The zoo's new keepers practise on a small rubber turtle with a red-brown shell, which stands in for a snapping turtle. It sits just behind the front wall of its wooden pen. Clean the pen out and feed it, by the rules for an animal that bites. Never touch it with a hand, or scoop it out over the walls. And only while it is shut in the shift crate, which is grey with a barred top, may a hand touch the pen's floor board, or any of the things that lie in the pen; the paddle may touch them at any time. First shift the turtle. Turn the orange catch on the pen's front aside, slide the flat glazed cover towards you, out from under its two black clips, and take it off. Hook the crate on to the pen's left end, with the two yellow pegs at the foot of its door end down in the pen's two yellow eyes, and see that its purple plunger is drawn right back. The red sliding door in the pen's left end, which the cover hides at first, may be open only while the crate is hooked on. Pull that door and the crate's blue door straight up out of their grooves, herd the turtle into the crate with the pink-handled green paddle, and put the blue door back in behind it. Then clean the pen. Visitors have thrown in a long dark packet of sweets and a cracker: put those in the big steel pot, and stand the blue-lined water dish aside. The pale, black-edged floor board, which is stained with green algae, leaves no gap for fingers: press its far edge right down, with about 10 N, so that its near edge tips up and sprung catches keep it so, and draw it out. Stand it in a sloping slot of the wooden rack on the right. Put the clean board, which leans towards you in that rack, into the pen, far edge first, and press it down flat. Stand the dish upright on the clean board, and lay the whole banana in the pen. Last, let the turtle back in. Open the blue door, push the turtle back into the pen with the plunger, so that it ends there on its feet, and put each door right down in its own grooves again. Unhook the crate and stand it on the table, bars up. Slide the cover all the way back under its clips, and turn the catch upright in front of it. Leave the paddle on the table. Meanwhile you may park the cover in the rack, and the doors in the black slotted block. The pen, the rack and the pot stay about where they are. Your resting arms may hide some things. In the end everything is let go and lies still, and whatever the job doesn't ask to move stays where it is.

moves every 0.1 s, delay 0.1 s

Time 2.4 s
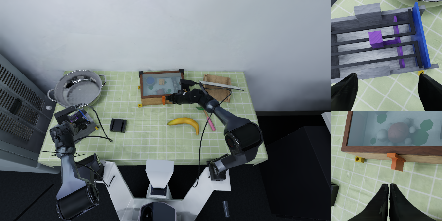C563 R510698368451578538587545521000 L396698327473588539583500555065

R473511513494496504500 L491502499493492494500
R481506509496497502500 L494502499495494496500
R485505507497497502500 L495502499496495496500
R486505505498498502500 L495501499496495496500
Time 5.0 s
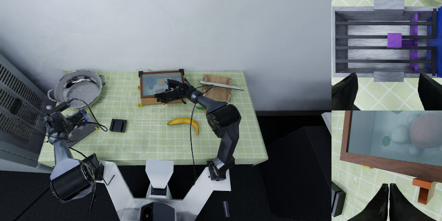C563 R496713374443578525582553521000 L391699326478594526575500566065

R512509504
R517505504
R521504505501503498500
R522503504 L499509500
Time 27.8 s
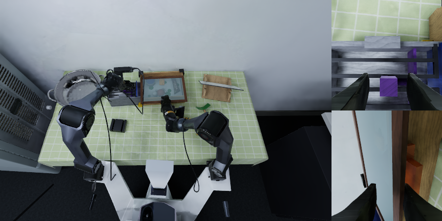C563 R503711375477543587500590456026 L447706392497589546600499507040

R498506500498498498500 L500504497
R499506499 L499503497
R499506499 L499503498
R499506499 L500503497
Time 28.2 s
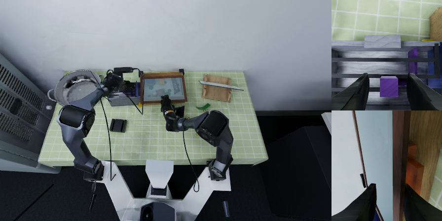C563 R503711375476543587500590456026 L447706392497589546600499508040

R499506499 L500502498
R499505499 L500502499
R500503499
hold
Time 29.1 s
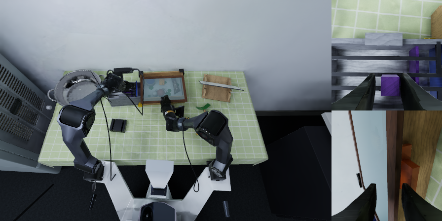C563 R503712375476544586502589455026 L447707392497589546600499508018

L500500500500500500490
L500500500500500500490
L500500500500500500490
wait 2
R500489501501500500487
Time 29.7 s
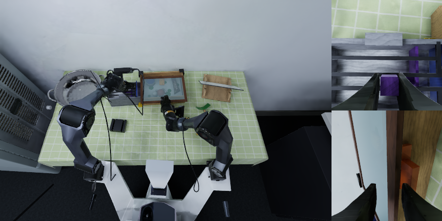C563 R503712375476544586502589455026 L447707392497589546600499508018

R500478502502501500487
R500467504503501500481 L487500498
R500460507504502502487 L474500497
R500458509504501502492 L461501496
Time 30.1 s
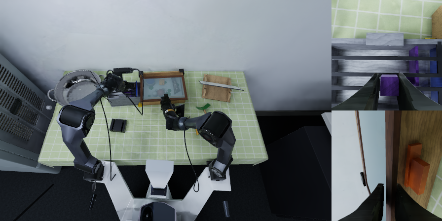C563 R503705376477543587503590456008 L444707392497589546600499508018

R500462508504500501493 L455501496
R500473506502500501494 L465501497
R501473502500500500495 L470501497
R503469500499500500495 L473501497500500500490
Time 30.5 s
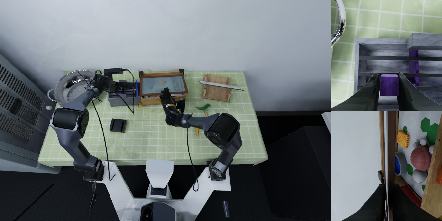C563 R503696378477541588503591459005 L432707391497589546600499508018

R509462499499500501496 L480501497
R515460499498500502496 L489501498
R526463503500500505496 L495501498
R534468506501500506496 L497501499
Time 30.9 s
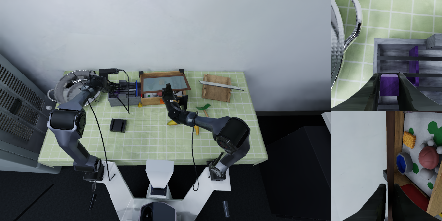C563 R507687378476544586502589455005 L428707391497589546600499508018

R540477507501500507496 L497501499
R542483507501500506496 L497501499
R542485506501500506496 L498500499
R541484506501501505496
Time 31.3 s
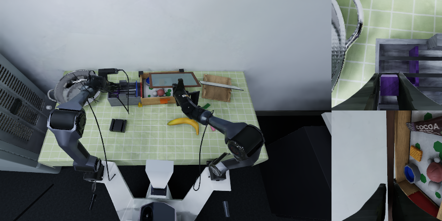C563 R521684380474544586497589454005 L427707390497589546600500508018

R541483507500502505496
R542483507499503504496
R530485505500503503496
R531485505500504502496
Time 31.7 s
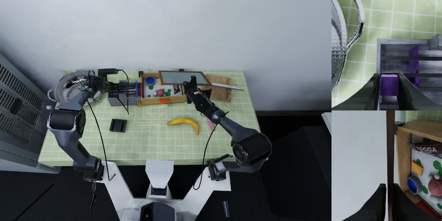C563 R535682382475546585493587451005 L427707390497589546600500508018

R534484506499505501496
R542481508498506501496
R530480507500505501496
R531479508500505499496
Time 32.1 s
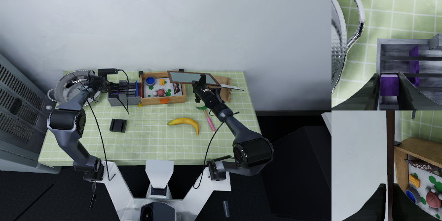C563 R546681384479551583490584446005 L427707390497589546600500508018

R534480508498507498496
R542480509497508497496
R532482508499507498496
R532486508497506498496
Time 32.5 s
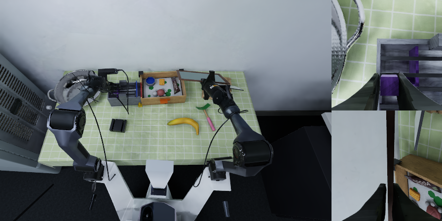C563 R558679385486557581491581442005 L427707390497589546600500508018

R535489509495507499496
R541492510493507498496
R542496511492506498496
R538498510493505499496
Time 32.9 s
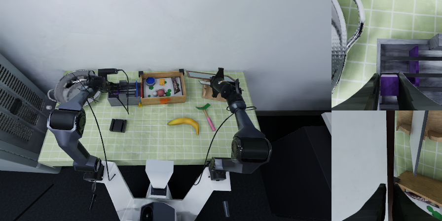C563 R570680387492566575488574434005 L427707390497589546600500508018

R532499509494503499496
R525498508495502499496
R519497508497501500496
R515496508498501501496
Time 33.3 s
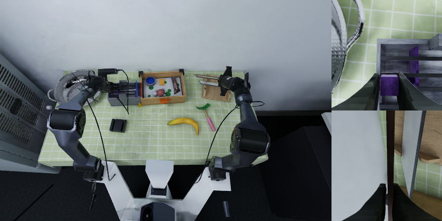C563 R580683389495573568487567427005 L427707390497589546600500508018

R512496507499501501496
R509495507
R508494506501501501496
R507493507501501501496
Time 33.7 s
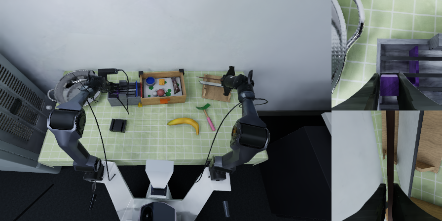C563 R583685389495576564487563424005 L427707390497589546600500508018

R507492507501501501496
R507492507501500501496
R505492506
R503491505
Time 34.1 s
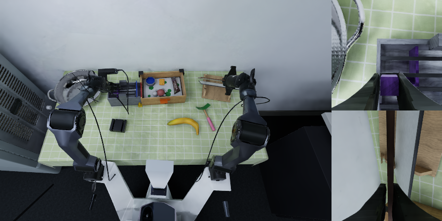C563 R586687390495578562487561422005 L427707390497589546600500508018

R500489505503501501496
R499489505504501501496
R499489505504501501496
R499489505504501501496
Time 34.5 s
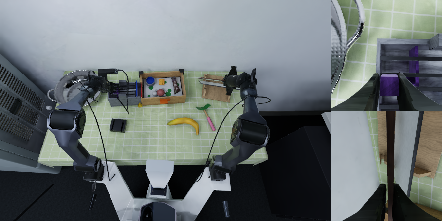C563 R586687390495579562487561422005 L427707390497589546600500508018

R500490505504501501496
R500491504503501501496
R500494503
R501495502
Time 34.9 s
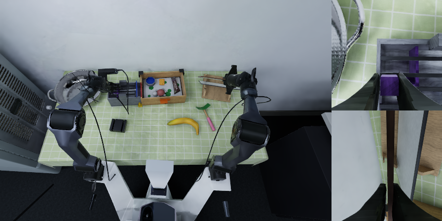C563 R586685391494577563486562423005 L427707390497589546600500508018

R501497501
R501498500
hold
hold
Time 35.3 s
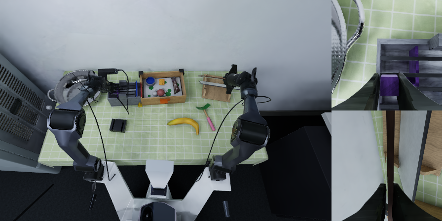C563 R586684391494577564486563423005 L427707390497589546600500508018

hold
hold
hold
L500500500500500500518
L500500500500500500518
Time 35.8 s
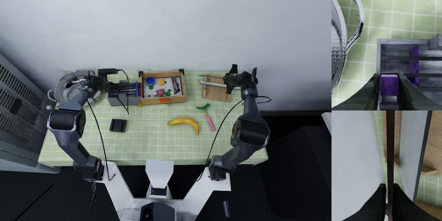C563 R586684391495577564486563424005 L427707390497589546600499508022

L500499500500500500513
L500496502
R501507507498500500496 L500485502
R502514514497501501496 L501475502
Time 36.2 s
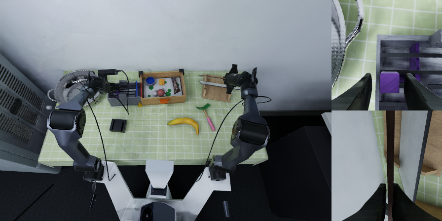C563 R586684391495577564485563424005 L427708389497590544600499508034

R503517518496501501496 L508471503502500501485
R502519518496500500496 L515471504502501501485
R501518516497499500496 L526480505502501500491
R501517515497499499496 L534486505
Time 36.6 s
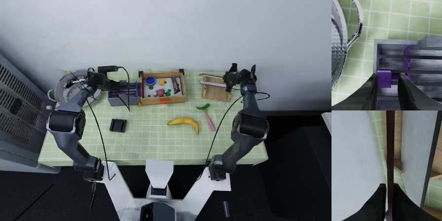C563 R588689396495578562482560422005 L431701390497590544600498509020

R500516514499499499496 L540491505
R500515512 L543494506
R499515511501499499496 L540498506
R499515510 L538499506
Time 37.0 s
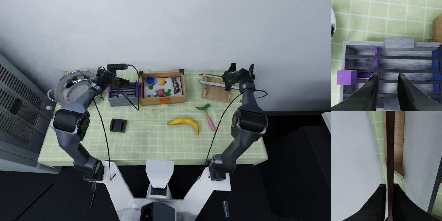C563 R589692400495578562483561422005 L445699391498589546600498508020

R498513508502499499496 L534499506
R498512507 L530499506
R497510506 L525499505
R497508505 L517499504
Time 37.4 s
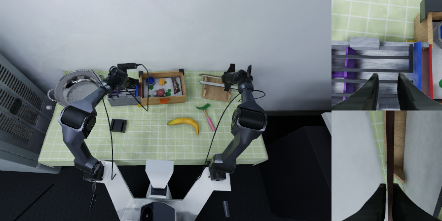C563 R589695402496577563484562423005 L456699392498589545600498508020

R497507504501499499496 L514499504
R498507503 L512498504
R498507503502499499496 L512498504
R497507503 L511499504
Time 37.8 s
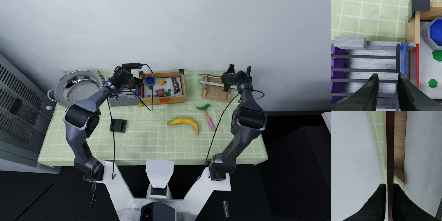C563 R589697402496577564484563424005 L460699392498589545600498509020

R497507503 L510499504
R497507503 L509499504
R497506503 L509499504
R497506502501499499496 L507499504
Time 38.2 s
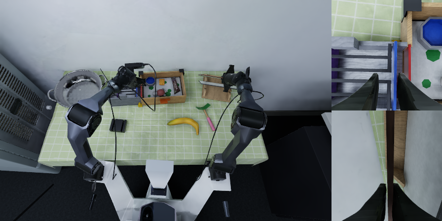C563 R589698403496576565484564425005 L463699392497589545600498509020

R497505502 L504499503
R497504502 L502499503
R497503502 L501498503
R497503502 L501498503
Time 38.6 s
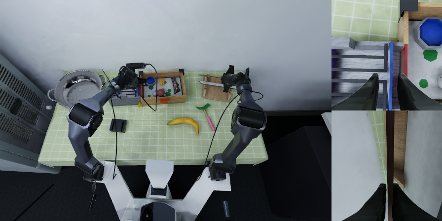C563 R589698403496576565484564425005 L464699392497589545600499509020

R498503501 L501499503
R498502501 L501499502
hold
hold
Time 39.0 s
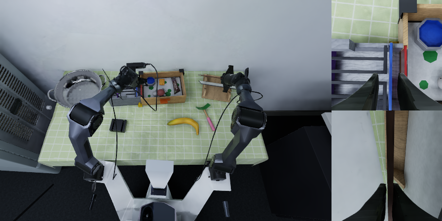C563 R589699403496575566485565425005 L464699393497589546600500508020

hold
hold
hold
R500500499500500501516
R500500499500500501516
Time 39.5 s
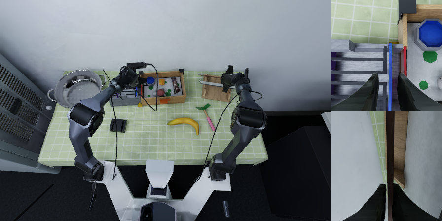C563 R589699403496575566485565425008 L464698393496589546600500508020

R500500498500499500512
R499500497
R497492488
R496484479
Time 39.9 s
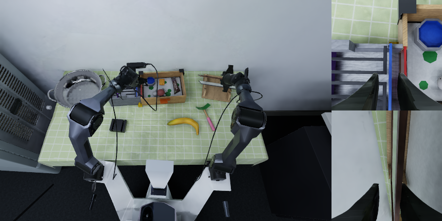C563 R589697403496574567485566426020 L464698393496589546600500508020

R496484478
R496490481497500501500
R497499483496499501500
R498504483494498500500
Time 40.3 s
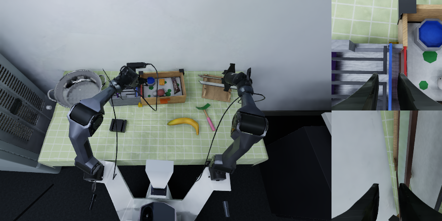C563 R587690400496572569485568428020 L464698393496589546600500508020

R497509482494495498500
R497511482494492496500
R496516478494486493500
R495519476494482490500
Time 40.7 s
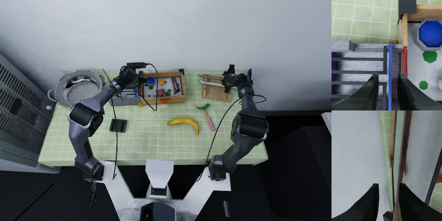C563 R586690396495574568494567426020 L464698393496589546600500508020

R493520474495480489500
R492520473495479489500
R492520473495478489500
R492519473495477488500
